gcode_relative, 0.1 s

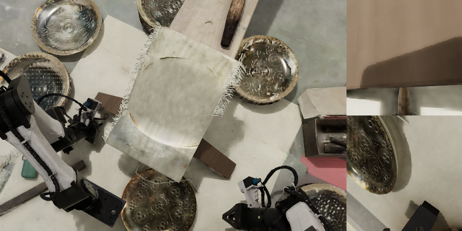R 140 -193 135, -34 51 -79, 17 -79 -59, 22. L 218 331 15, 63 -18 -75, -6 -98 19, 10. Camera 155 2 1039, 20 10 -98, 47 -88 0

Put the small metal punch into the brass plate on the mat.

T1 G91 G1 X0.6 Y0.1 Z-0.2 A0.0 B-0.1 C-0.1 S22.4
T2 G91 G1 X-2.6 Y0.7 Z2.0 A0.0 B0.0 C0.0 S0.0
